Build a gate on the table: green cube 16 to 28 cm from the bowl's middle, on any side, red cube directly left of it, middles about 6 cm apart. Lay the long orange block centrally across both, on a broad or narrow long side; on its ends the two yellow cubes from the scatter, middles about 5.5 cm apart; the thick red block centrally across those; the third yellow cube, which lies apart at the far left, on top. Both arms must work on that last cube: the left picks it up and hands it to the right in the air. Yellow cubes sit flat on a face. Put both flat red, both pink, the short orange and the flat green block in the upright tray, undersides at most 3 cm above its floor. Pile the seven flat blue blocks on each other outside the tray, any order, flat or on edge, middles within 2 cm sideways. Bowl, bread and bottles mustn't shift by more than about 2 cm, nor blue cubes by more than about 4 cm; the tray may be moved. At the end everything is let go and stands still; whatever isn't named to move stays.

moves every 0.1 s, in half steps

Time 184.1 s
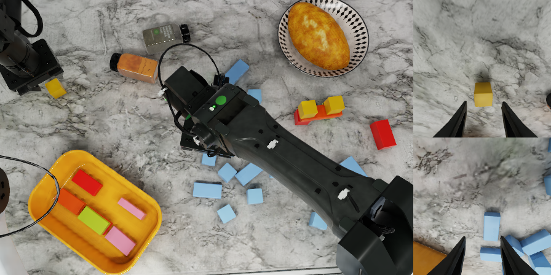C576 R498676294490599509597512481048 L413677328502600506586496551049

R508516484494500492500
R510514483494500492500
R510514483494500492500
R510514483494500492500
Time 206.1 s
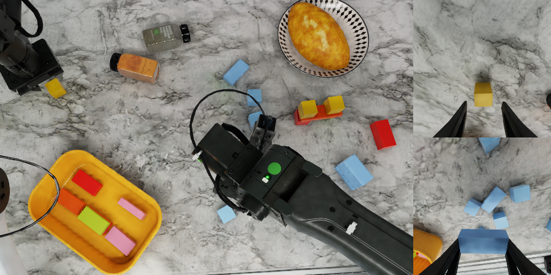C576 R516664272497599514595508469058 L413677328502600506586496551049

R588482516510534500490
R597486514509536499490
R568486513510526497490
R567486511510526497490
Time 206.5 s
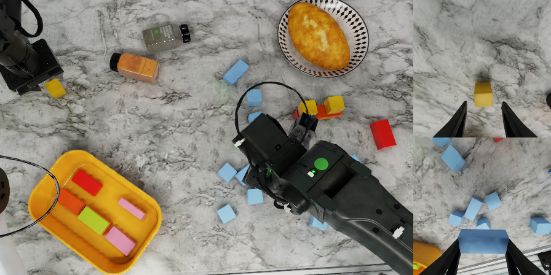C576 R528663274498599516589509455058 L413677328502600506586496551049

R576488510508526497490
R593490510508532497490
R571486510509526499490
R569488507508524497490
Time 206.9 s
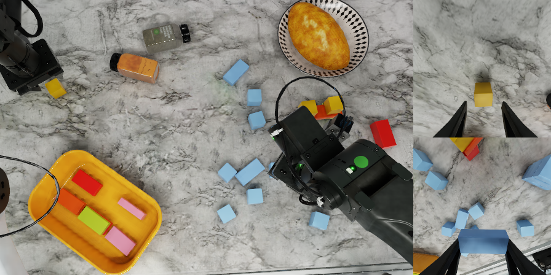C576 R540663275500599517581510443058 L413677328502600506586496551049

R575490508508524497490
R592492508508530497490
R600490509508532497490
R596488507508530497490
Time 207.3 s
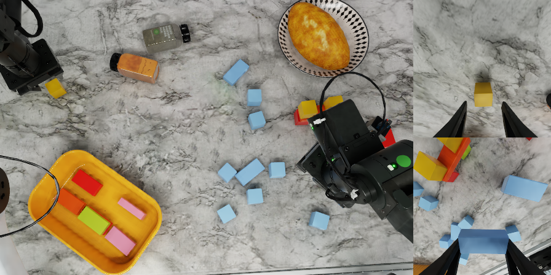C576 R553662277503598519570511430058 L413677328502600506586496551049

R592490508508526497490
R564492503505516497490
R555496505505516497490
R549498507506516498490
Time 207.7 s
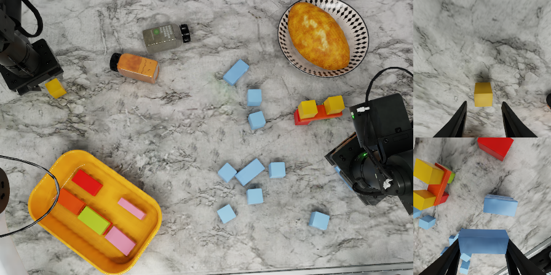C576 R564662278506598519560512421058 L413677328502600506586496551049

R550498508506518498490
R542496507506516498490
R526504506503508498490
R517510503
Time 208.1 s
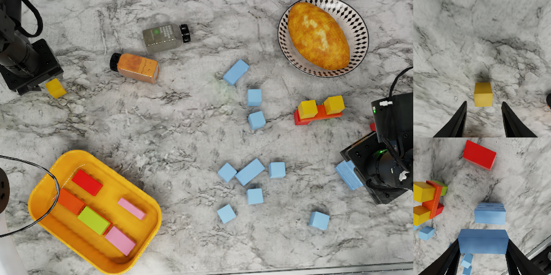C576 R570662278507598518554511416059 L413677328502600506586496551049

R516516501499500498490
R513516501
R514516502498498497490
R511518502498498497490
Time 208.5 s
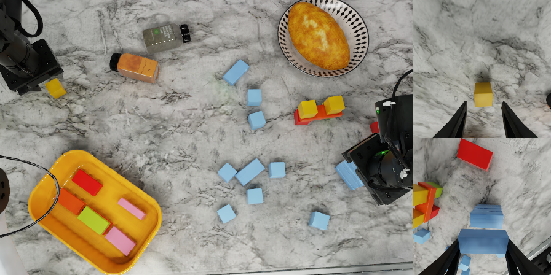C576 R571665278507599516554510416059 L413677328502600506586496551049

R513518501497500495490
R511514502
R510508503
R508504504
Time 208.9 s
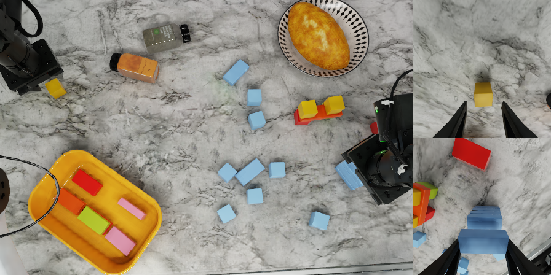C576 R572666278507599514554508416059 L413677328502600506586496551049

R507504503
R507504503
R508504501
R508502501
R508502501
R506502501
R506502501
R506502501
R506502501
R506502501
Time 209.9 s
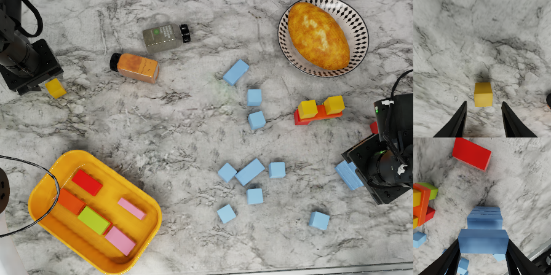C576 R572667278507599514554508416059 L413677328502600506586496551049

R506502501
R507500503
R507498503
R506498501
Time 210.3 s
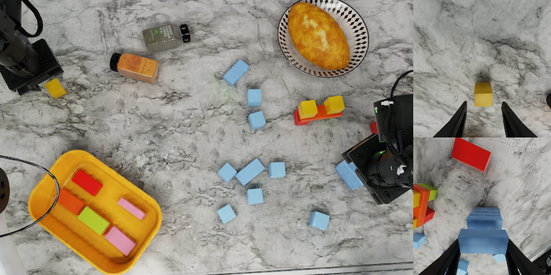C576 R572667278508599514554508416059 L413677328502600506586496551049

R504498502
hold
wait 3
R504506502497500500490
R503514505494498499490
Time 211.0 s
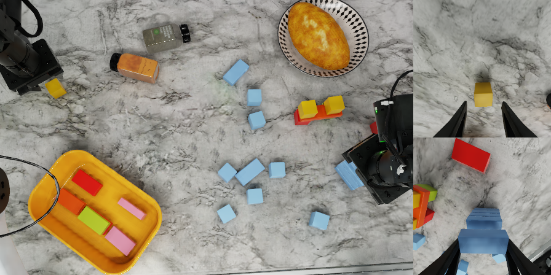C576 R573667278508599514554507416059 L413677328502600506586496551049

R503522505492498499490
R502524503492498499490
R503518500492498499490
R502514499493498500490
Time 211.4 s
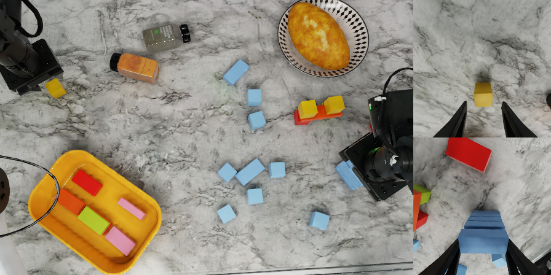C576 R573671279509599510554504416059 L413677328502600506586496551049

R502512496494498499490
R500508497
R500504497
R500504497
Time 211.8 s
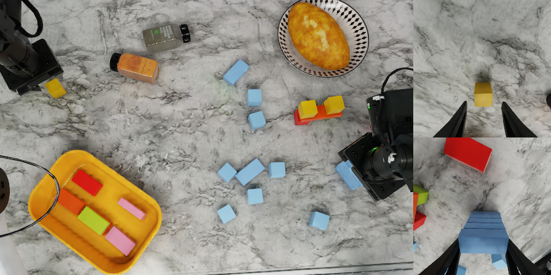C576 R573672279509599509555503416059 L413677328502600506586496551049

R500504497497500500520
R500504497497500500520
R500504497497500500518
R500504497
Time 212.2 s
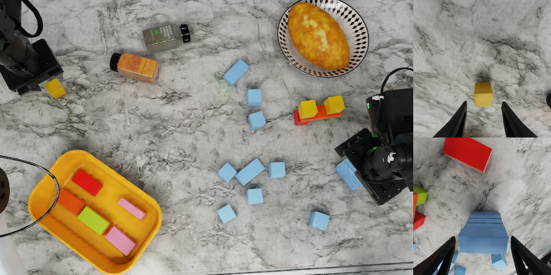C576 R573672279509599509555502416077 L413677328502600506586496551049

R500502497
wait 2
R500500497
R500492497503500500500
R500484497506500501500
R501460492511500502500
R504436485518500502500
R485412486516500501500
R470398492508500501500
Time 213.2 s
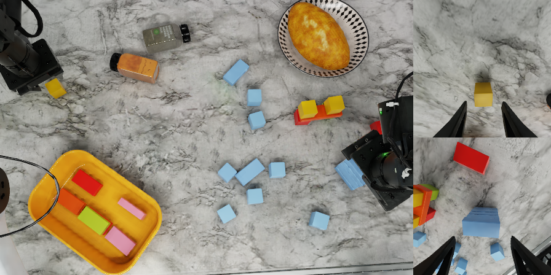C576 R573663278508598516555509417077 L413677328502600506586496551049

R443426506503498505500
R424462510501498509500
R416496506497500512500
R437502505495504511500
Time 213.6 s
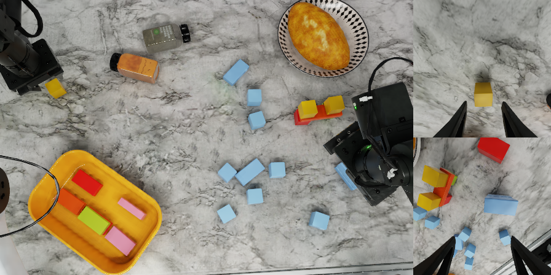C576 R562658279506598517559510420077 L413677328502600506586496551049

R432498512499504513500
R422498514502504513500
R406504513502502516500
R401508512500502517468
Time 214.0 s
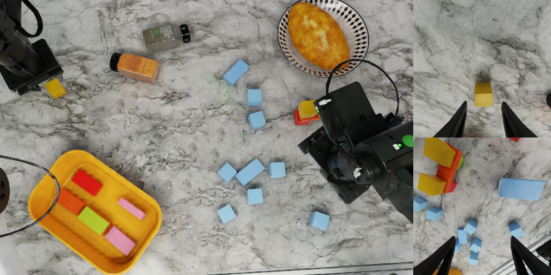C576 R551660280503599515560510421070 L413677328502600506586496551049

R402506514500504517468
R400504515500504517483
R398504516501504519500
R398504516500502520500
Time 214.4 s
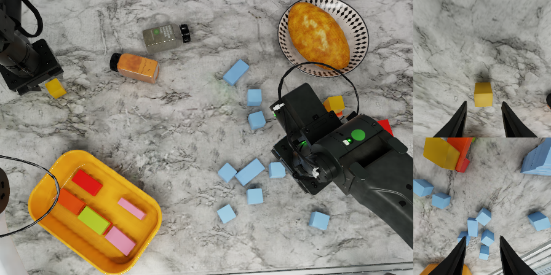C576 R537663281498599513561512421046 L413677328502600506586496551049

R396504516500502520500
R422498514500502517500
R429512514502504516500
R439522512500504514500
